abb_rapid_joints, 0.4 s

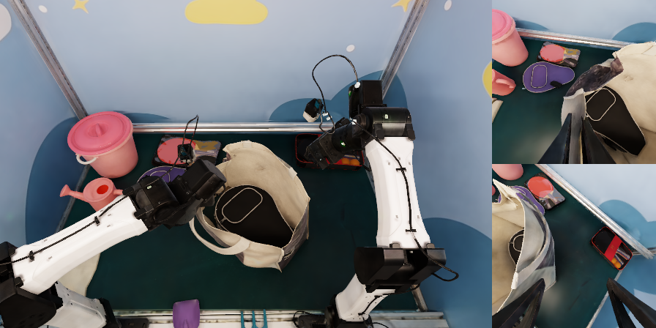R joints -1 96 119 -81 -17 -38, 374 -261 347, 52 28 -81, 63 -76 15, 89. L joints -54 87 88 -57 -38 -48, 296 66 285, 76 -1 -65, 6 -99 8, 15. Camera -120 -51 879, 63 -2 -77, -2 -100 1
T_ROB_R: MoveAbsJ [-1.1,95.5,119.0,-80.8,-17.2,-38.3], vmax, fine, tool0;
T_ROB_R: g_MoveTo 89.1;
T_ROB_L: MoveAbsJ [-54.3,87.1,88.4,-57.1,-37.7,-48.4], vmax, fine, tool0;
T_ROB_L: g_MoveTo 14.9;

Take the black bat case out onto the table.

T_ROB_R: MoveAbsJ [8.8,87.4,118.3,-86.8,-13.4,-21.5], vmax, fine, tool0;
T_ROB_R: g_MoveTo 89.6;
T_ROB_L: MoveAbsJ [-53.7,87.6,87.8,-58.1,-37.4,-49.2], vmax, fine, tool0;
T_ROB_L: g_MoveTo 10.3;
